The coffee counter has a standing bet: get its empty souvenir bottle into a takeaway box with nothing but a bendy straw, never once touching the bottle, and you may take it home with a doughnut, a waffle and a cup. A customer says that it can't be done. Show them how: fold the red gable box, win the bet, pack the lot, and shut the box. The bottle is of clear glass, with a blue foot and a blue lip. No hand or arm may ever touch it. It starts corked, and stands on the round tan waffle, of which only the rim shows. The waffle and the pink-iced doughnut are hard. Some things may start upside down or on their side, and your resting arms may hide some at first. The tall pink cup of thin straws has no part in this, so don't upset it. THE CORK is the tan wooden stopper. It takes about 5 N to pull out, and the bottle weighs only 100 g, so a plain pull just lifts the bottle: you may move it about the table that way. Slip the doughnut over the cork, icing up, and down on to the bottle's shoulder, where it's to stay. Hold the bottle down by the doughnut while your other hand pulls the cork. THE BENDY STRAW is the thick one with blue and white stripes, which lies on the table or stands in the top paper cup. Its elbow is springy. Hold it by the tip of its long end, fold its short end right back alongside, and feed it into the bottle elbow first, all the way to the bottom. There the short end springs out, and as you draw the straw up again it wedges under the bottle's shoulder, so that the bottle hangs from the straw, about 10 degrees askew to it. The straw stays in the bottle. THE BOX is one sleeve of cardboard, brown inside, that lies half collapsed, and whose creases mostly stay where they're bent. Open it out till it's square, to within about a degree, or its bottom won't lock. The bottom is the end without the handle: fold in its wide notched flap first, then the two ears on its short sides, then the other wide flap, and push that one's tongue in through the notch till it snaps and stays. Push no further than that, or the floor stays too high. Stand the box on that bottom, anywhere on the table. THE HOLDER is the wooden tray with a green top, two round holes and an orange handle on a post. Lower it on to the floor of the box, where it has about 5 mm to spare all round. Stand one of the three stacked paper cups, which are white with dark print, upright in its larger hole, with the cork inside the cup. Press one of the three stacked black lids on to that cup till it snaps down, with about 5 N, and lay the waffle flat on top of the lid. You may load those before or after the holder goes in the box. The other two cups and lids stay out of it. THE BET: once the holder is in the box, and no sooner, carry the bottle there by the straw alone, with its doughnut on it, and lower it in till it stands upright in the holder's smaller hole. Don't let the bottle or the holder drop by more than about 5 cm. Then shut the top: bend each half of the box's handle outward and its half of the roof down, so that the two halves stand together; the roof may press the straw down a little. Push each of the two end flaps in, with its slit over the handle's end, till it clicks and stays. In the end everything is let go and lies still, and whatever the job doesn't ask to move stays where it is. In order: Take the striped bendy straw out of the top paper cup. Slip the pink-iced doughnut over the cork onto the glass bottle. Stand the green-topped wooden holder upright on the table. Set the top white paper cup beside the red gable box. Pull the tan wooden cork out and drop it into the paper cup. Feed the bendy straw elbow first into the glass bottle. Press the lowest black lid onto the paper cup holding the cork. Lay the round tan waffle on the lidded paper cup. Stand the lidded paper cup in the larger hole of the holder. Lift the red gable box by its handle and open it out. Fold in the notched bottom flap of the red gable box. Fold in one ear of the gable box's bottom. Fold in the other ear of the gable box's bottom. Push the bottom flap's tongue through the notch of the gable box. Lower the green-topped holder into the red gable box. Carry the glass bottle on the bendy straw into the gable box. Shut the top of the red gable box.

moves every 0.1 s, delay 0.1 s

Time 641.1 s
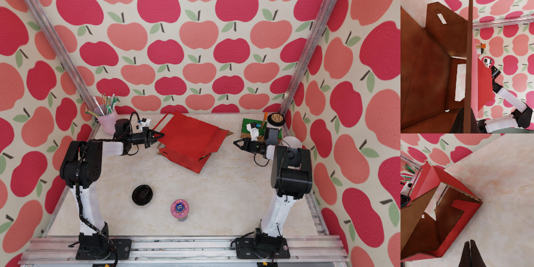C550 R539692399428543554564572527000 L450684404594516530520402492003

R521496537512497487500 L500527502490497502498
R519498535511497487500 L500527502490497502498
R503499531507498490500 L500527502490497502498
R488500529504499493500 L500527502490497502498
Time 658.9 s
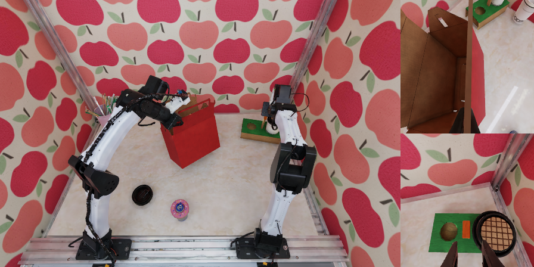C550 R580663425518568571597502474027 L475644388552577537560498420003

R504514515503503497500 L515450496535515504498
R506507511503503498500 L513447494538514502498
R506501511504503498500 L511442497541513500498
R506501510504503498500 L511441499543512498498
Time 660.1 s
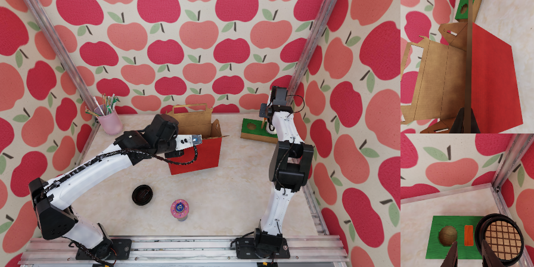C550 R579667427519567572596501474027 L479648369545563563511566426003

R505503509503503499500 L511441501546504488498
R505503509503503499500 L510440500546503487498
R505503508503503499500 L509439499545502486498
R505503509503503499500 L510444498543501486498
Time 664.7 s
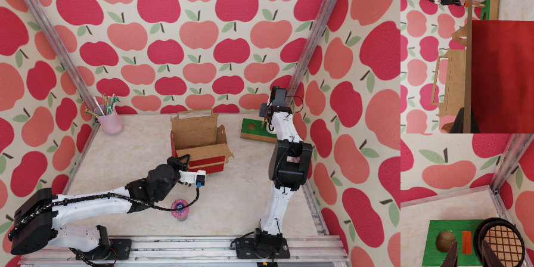C550 R580668429521565573596500472027 L483657359549521585496598478003

L507465503506501486498
L507465503506501486498
R499505502 L508475503507501485498
R498510503 L508486503507501485498
R498515504 L508496504507501484498
R498520504 L507499504507501485498
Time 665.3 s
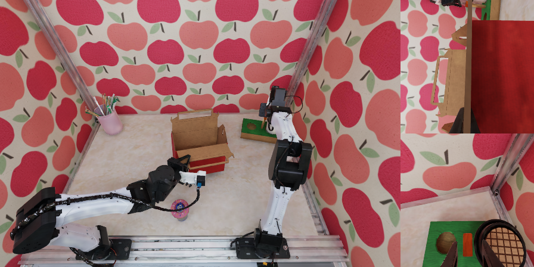C550 R580668430521564574596500472027 L484660359550519585498598480003

R499520501 L507495503506501486498
R499521501 L506493504505502488498
R498519500 L505490505505502489498
R498518500 L505490505505502490498
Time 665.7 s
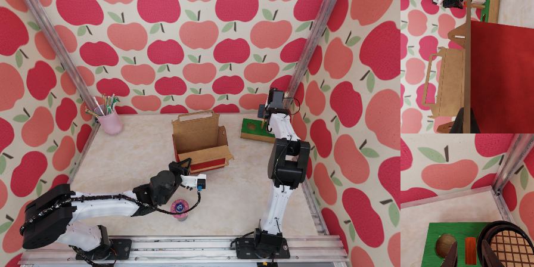C550 R580671432521564574596500472027 L484665360550516585501598481003

R498516499 L504488506504501490498
R500513498 L503488506504501491498
R500510498 L502489507504501492498
R500509497 L501491507504501492498
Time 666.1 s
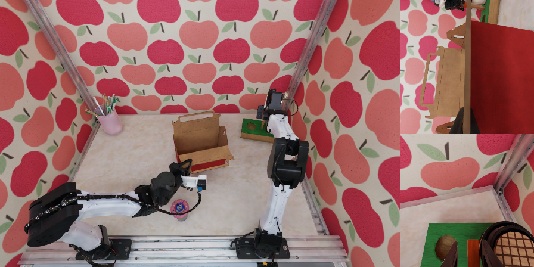C550 R579673432521564574596501472027 L485667360551515585502598482003

R500509497 L501493507503501493498
R500510497 L501494506503501494498
R500510496 L502493505503501494498
R500509496 L502493504503501495498
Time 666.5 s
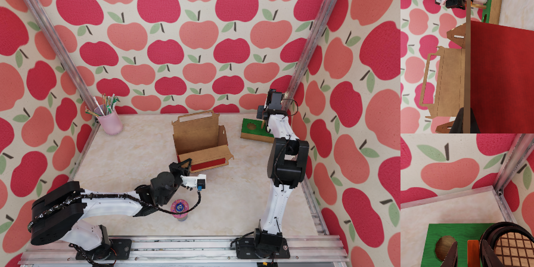C550 R579673433521564574596501472027 L484668361551513585504598482003

R500510496 L502492504502501495498
R500510496 L502492504502501495498
R500510496 L502492504502501495498
R500510496 L502492504502501495498
R500509496 L502492504502501495498
R500510496 L502492503502501495498
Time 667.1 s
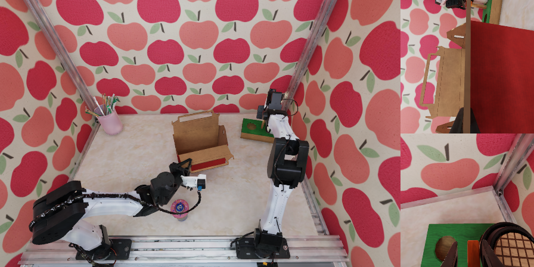C550 R579673433521564574596501472027 L484668361551513585504598483003

R500509496 L502491503502501495498
R500507497 L502491501501501495498
R500507497 L501492501501501495498
R500506497 L501492501501501495498
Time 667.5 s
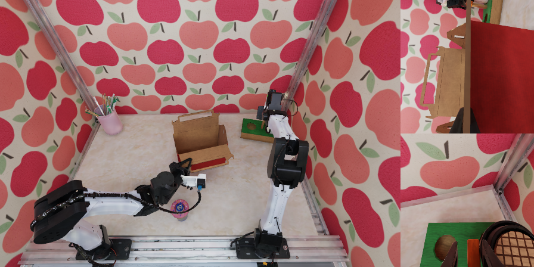C550 R579674432521564574596500472027 L484668362551512585504598483003

R500506497 L501492501501501495498
R500506497 L502491501501501495498
R500506497 L502492501501501495498
R500506497 L502492501501501495498
R500505498 L502491501501501495498
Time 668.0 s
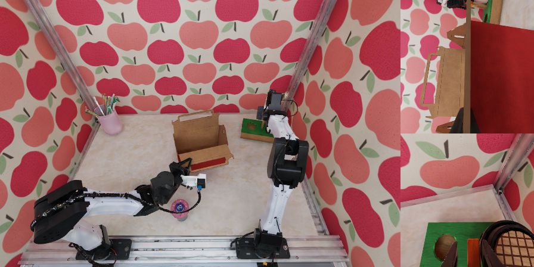C550 R579675432521565573596500472027 L484668362551512585504598483003

R500503499 L502492500501501495498
L502492501501501495498
L502492501501501495498
L502491500501501495498
L502492500501501495498
L501492501501501495498
L502492501501501495498
L502492500501501495498
R501501499500499500473 L501492500501501495540
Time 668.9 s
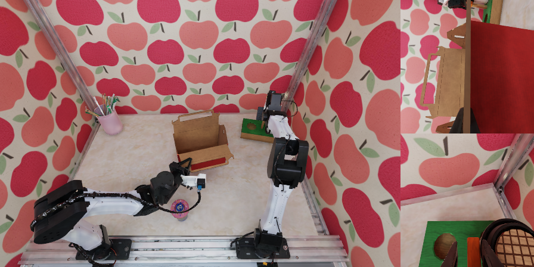C550 R579675432521565573596500472027 L484668362551512585504598483003

R500501499500499500473 L502492500501501495540
R499501499500499500487 L502491500501501495540
R500500499500499500487 L502490501501501495532
R500501499500499500487 L502490501501501495525
